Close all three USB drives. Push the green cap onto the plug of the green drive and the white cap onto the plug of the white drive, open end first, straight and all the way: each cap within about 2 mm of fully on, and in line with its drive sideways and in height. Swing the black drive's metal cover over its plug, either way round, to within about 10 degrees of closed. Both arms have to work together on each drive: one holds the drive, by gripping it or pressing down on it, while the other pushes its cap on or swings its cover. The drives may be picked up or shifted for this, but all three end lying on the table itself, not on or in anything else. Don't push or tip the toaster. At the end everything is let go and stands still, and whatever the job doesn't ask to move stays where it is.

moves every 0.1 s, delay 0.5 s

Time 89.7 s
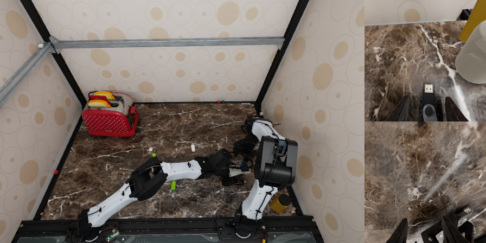C550 R571710360487599492555500416046 L572716336584554492490500400046

L496512499
L497510499
L499506500
L500501500
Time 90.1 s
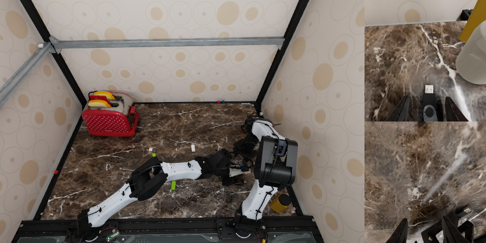C550 R571710360487599492555500416046 L572716336584553492490500400046

hold
hold
L500499501500500500464
L500499501500500500464
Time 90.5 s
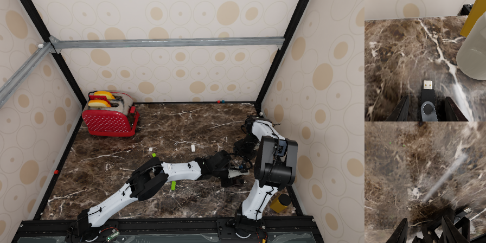C550 R571710360487599492555500416046 L571719336583555491490499401046

L500499501500500500482
L500499500500501500493
L500500500500501500494
L500499499500501500494
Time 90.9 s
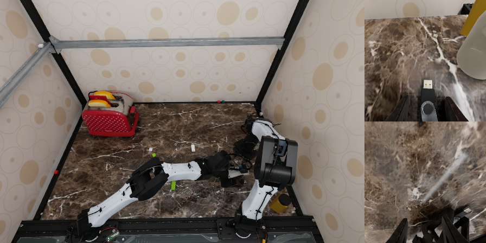C550 R571710360487599492555500416046 L571719336583555491490499401029

L500499499500501500504
hold
hold
hold
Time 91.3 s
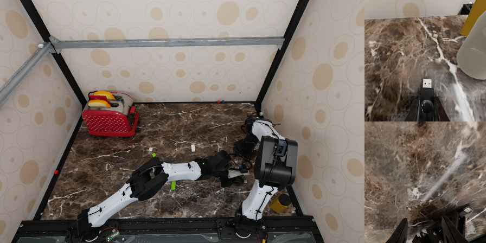C550 R571710360487599492555500416046 L571719336583555491490499401017

L500497499
L500495499
L497487500499499500500
L494479501499497500500
L483470503499492500500
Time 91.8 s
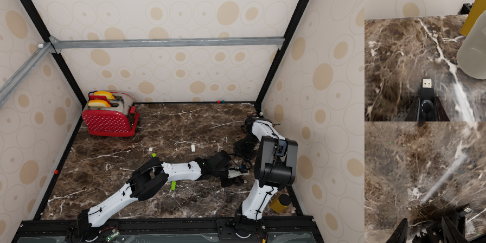C550 R571710360487599492555500416046 L571719336583555491490500401017

L473461505499488500500
L464457509500482499500
L464453515502478496500
L473454517503480494500
L474457520504478492490
L470461521504476491490
L471468519503479492504
L470470520504478492500
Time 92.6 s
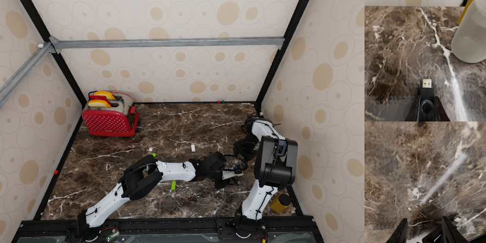C550 R571710360487599492555500416046 L558717334579561498500496400017

L470470522505476491500
L471472520504478491500
L474476520504479491490
L478479519505481490490
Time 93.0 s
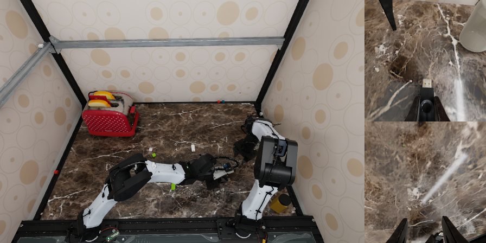C550 R571710360487599492555500416046 L547715336577562512518498402017

L479482518504482491504
L484484516504485491500
L491481515504488491490
L492484513504490492490
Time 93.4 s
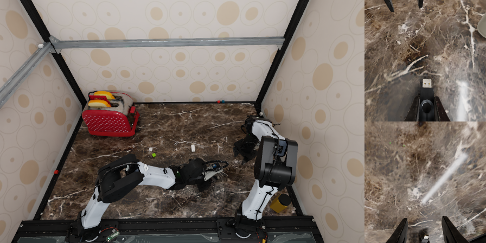C550 R571710360487599492555500416046 L537716338574562526533499406017

L493486511503491493504
L494489510503492494500
L496492509502493495500
L497494508502494496490
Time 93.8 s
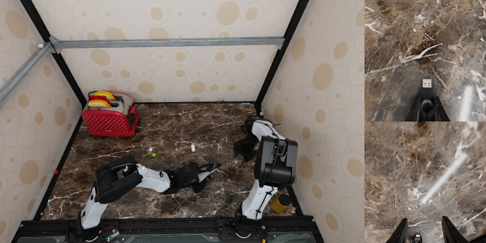C550 R571710360487599492555500416046 L531719340572560535544500410017

L497496507502495496490
L497499506501496497504
L496501505501496497500
L496501505501496497490
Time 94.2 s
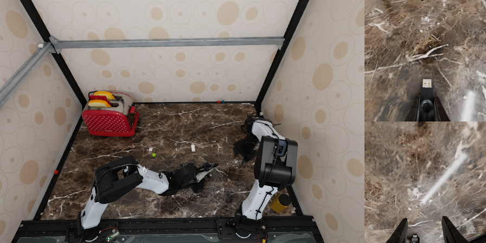C550 R571710360487599492555500416046 L530719341572558539547501412017

L496499505501496497490
L496499505500496498504
L495499505500496499500
L495499505500496499490
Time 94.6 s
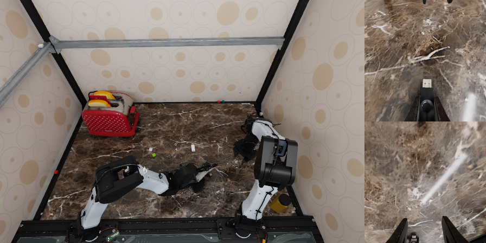C550 R571710360487599492555500416046 L531719341572557540548501412017

L496499504500496499490
L496500504500497499504
L497499503
L498500502500499500490
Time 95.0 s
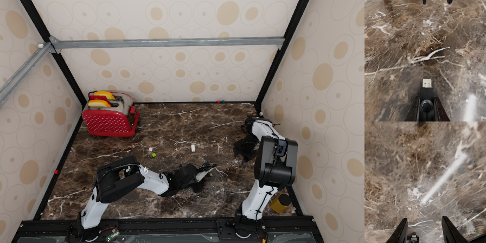C550 R571710360487599492555500416046 L531719341573556540548500412017

L499500502
L499500501500500501504
hold
L500500499500500501490
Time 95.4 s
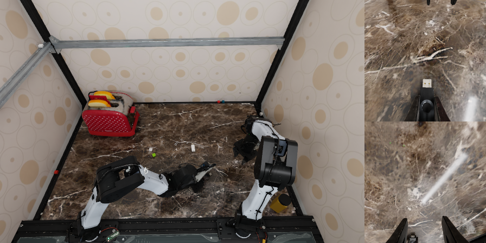C550 R571710360487599492555500416046 L530719342573554542550500413017

L500500499
R497499499 L500500499500500501530
R493498498 L500499499500500500530
R485496495 L500497499500501500520
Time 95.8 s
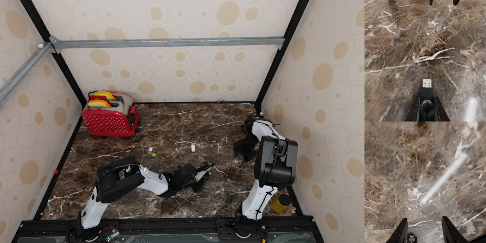C550 R571710360487599492555500416046 L530719343572554543551500414017

R476494492 L500496499
R467492489501502500500 L500492499
R463488488502503500500 L500489499
R461488489503505500500 L500486499
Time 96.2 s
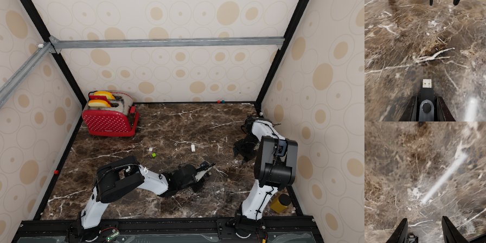C550 R571710360487599492555500416046 L530719343572554543551500414046

R460490489503506501500 L501482500
R459493489503506501500 L500478499501500499500
R459495489503506502500 L500473499
R459498490503506502500 L493467495502497497500
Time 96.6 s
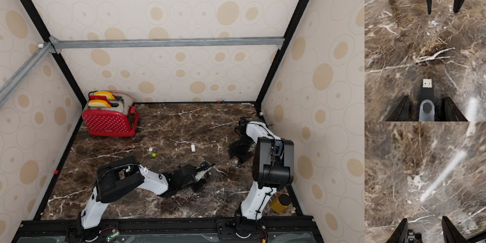C550 R562710356488599489557497418046 L530719343572555543551500414046

R461501491503507502500 L486463491502494496500
R467504493503507502500 L475467485501491496500
R473505496503506503500 L470472481501489496500
R481503499504506503500 L475479482501490496500
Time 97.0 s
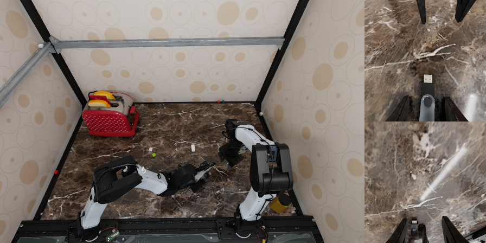C550 R549710352490599489556497417046 L528718342570558542551501414046

R487501501504505503500 L477489484501490496500
R490500501503503503500 L479495488501490496500
R492498501503502503500 L480497489501491496500
R492498500502502502500 L487492491502492494500
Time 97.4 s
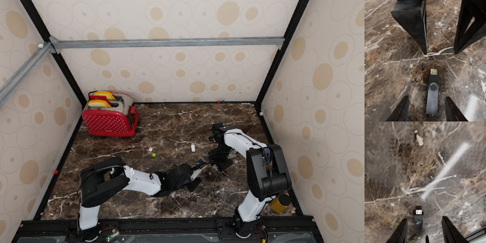C550 R539712348490599489554496416046 L520711339566557548558501419046

R493498499502501502500 L494488494503494492500
R494497499 L499488496503495492500
R496497499 L500489497503496492500
R497496500 L502489497503497492500
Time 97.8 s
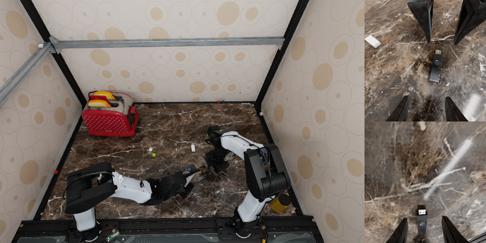C550 R537714348489599491552498414046 L510714334559561553565503424046

R497496499 L502491496502498493500
R497496499 L503491496502498494500
R497496500 L504493496502499494500
R498497500 L504495496502499494500
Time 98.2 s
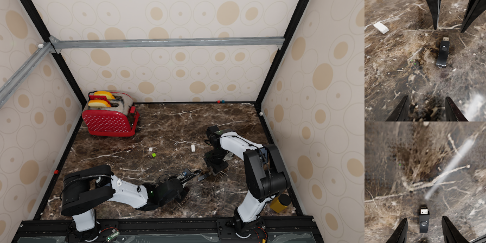C550 R536714348489599492551498414046 L506715332556560557569504428046

L504495497501500495500
L505495497501500495500
L506494497501500496500
L506495497501500496500
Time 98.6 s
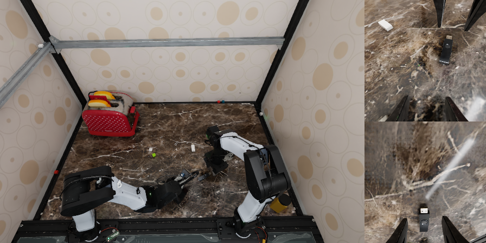C550 R535714348488599493551500414046 L505715332556558559571503430046

L506495497501501496500
L506495497501501497500
L505497497501501497500
L503498498
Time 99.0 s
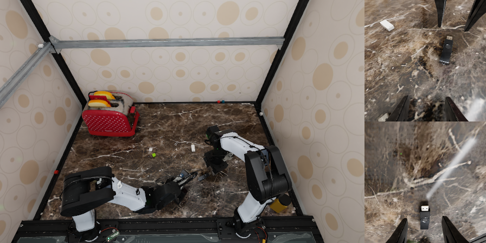C550 R535713348488599493551500414046 L504715332556557560572502431046

hold
hold
L499502500
L499503500
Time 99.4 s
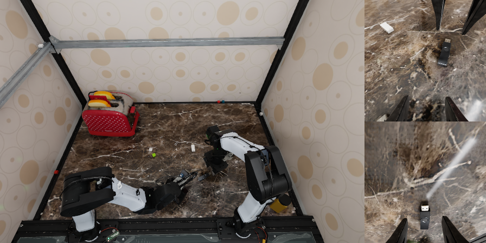C550 R535713348488599493551500414046 L505714331557556560572501430046

L499502500
hold
hold
hold
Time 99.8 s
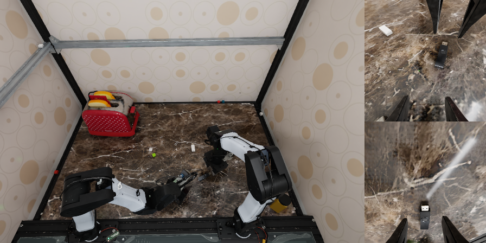C550 R535713348488599493551500414046 L506714331559554560571500430046

R500502500
R501504501
R501508500
R501511501
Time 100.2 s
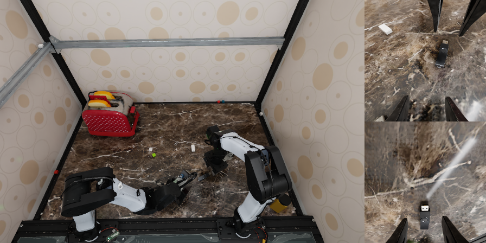C550 R535714348488599493551500414046 L506714331558555560571501430046

R501510501
R501510502
R501511502
R502513501
R502514500
R502515500
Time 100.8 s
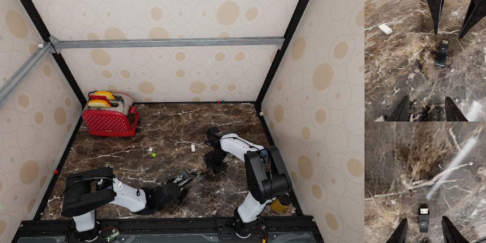C550 R535715347487599494551501414046 L506714331558555560571501430046

R501513500
R501511500
R501509500
R502508499
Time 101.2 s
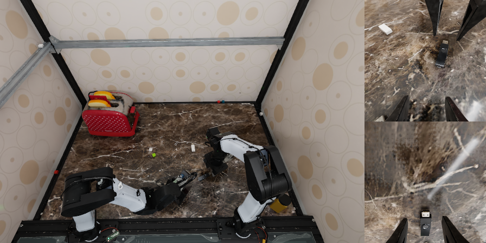C550 R535717348487599495551502414046 L506714331558555560571501430046

R502507499497500499500
R502507498497500499500
R502507498497500499500
R502505499
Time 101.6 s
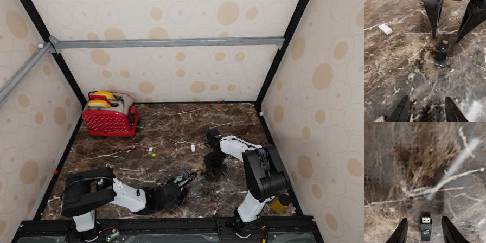C550 R535718348487599495551503414046 L506714331558555560571501430046

R501503500
hold
hold
hold
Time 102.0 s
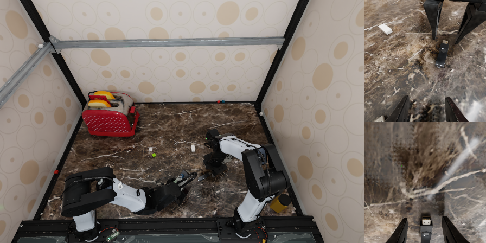C550 R535720348487599494551501414046 L506714331558555560571501430046

hold
R500500500500500500461 L501498499
R500500500500500500461 L503496497
R500500501500500500481 L507492493
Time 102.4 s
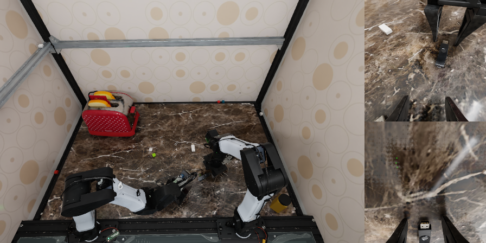C550 R535720347488599493551500414046 L506714331558555560571501430046

L512487489
L520483485
R500499500 L525478484501499497500
R500497500 L528481482501498497500
R500495500 L526487481
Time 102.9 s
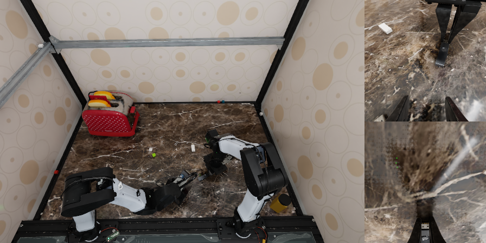C550 R535720347488599493551500414011 L506715330558556560571502430046

R499489500500499500490 L524495482
R498483499500498500490 L520503483
R495478496500493500504 L515507488
R493476492501489500500 L512506492
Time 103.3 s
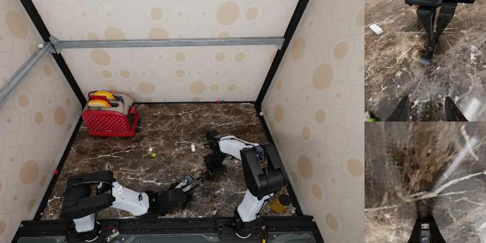C550 R535720347488599493551500414011 L512712324559555559570502429046

R489479487501485501490 L509503497
R487483485502482501490 L507501500
R491488489502486501504 L506499500
R493494492502488500500 L506498500
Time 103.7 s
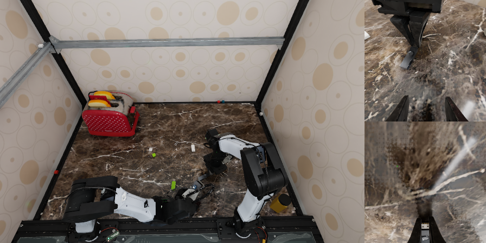C550 R535719347488599491552499414011 L519711317559555559570501429046

R495498493501491500500 L506497500
R496499494501492500490 L506497500
R498502495501495500490 L506497500
R500505495501497500504 L505498500
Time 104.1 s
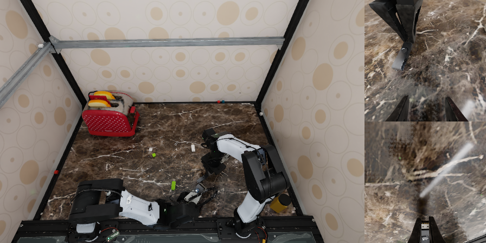C550 R531715344489599490564499423011 L520713316558555560571502430046

R500506496 L503499500
R500506497501498500490
R499505499
R499505498501499500504
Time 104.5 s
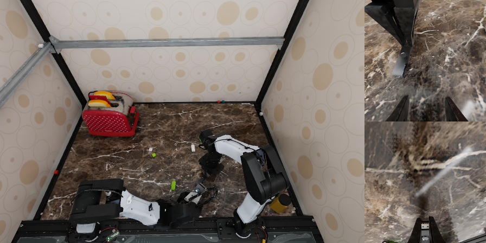C550 R530715343489599489570500428011 L521712316558555560572501430046

R500505498
R500504497
R500503497500499499490
R500502497
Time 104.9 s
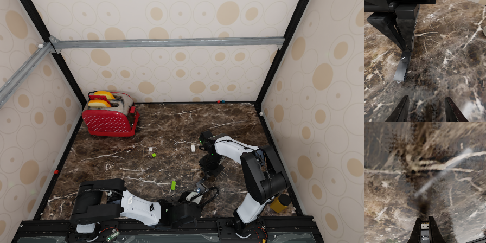C550 R530717342489599490570500429011 L521712316558555561572501430046

R500502496499499499504
R500502497
R501502497
R501501498500500499490
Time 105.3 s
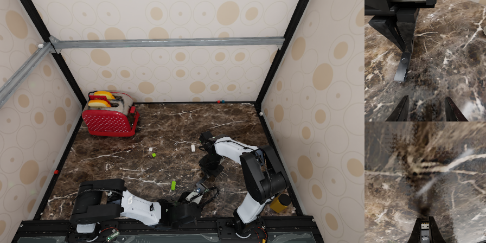C550 R530718343489599490570501429011 L521712316558555561572501430046

hold
R500500500501500500504
hold
hold
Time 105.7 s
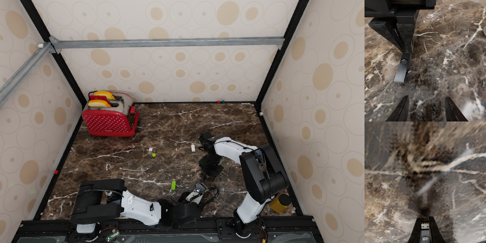C550 R530718342489599490571501429011 L521712316558555561572501430046

R500498501501500500490
R500498501
R500498501500500500504
R500498501
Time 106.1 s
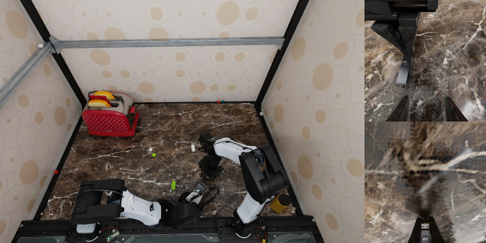C550 R530719341490599489571500430011 L521712316558555561572501430046

R500498501
R500498501500500500490 L501501500
R500498501 L503503501
R500497501500500500504 L506506502500501500500
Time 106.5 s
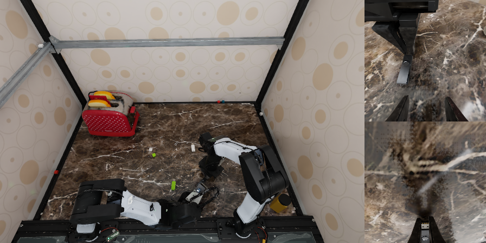C550 R530719342490599490571500430011 L521712316558555561572501430046

R500497501 L509508504
R500497501 L513508506
R499498502501500500490 L516507506500502498500
R499498502 L514505509500502498500
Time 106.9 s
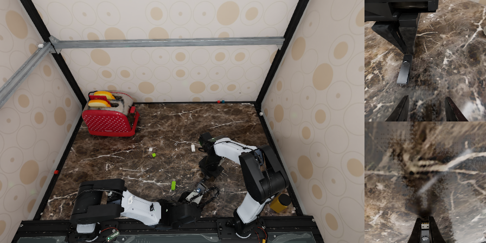C550 R530719342490599489571500430011 L522713316558555561572502430046

R500499501501500500504 L510504512
L504501515
L500500515
R499499501501500501490 L496498515
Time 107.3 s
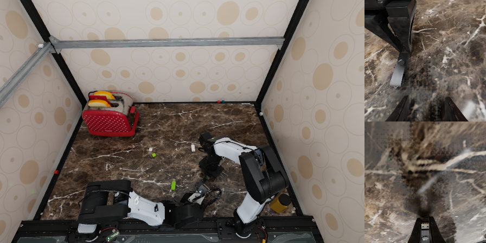C550 R530719341490599489571499430011 L525716317557555561572502430046

L491499515
R499500500500500500504 L487501515
L484501515
L487496513500503499500
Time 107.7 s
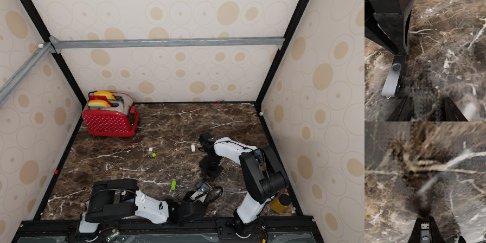C550 R530718342490599489571500430011 L526718320557555561572502431046

R500501500500500500490 L486496511500503500500
L488496508
R500501500500500500504 L491496506
L495496505
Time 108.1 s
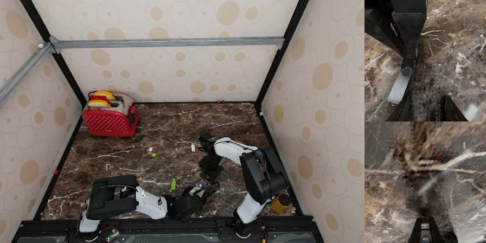C550 R530718342490599490571500430011 L524719325558555561572501431046

R500501500500500500490 L497497505
L500497507
R500501500500500500504 L503498509
L507498511
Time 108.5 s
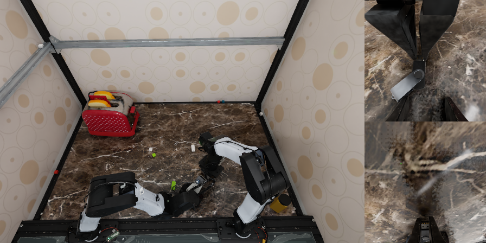C550 R530718342490599490571500430011 L522719327558554560572500430046

R500501499500500500490 L510498511
L510501510
L508503509
L506503507
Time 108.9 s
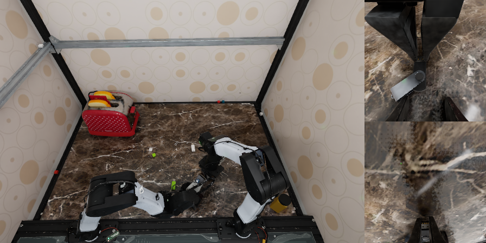C550 R530718342490599490571500430011 L522719328559555560571500430046

L505502506
L502501504
L501501503
L498501501
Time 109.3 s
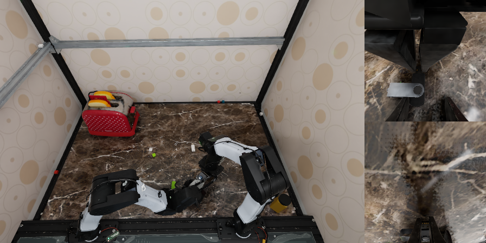C550 R530718342490599491571501430011 L526718331559554560572500430046

L496501501
R500502499 L493501500
R499503499 L491501499
R499503500 L490501499
